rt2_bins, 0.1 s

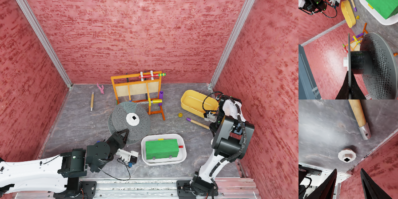R 256 -461 95, -19 -12 -98, 49 -87 1, 53. L 179 37 279, 83 -51 -25, 4 49 -87, 3. Camera -131 -60 883, 63 -1 -77, -1 -100 0

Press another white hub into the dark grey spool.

0 128 128 128 128 128 129 106 128 128 128 128 128 128 255
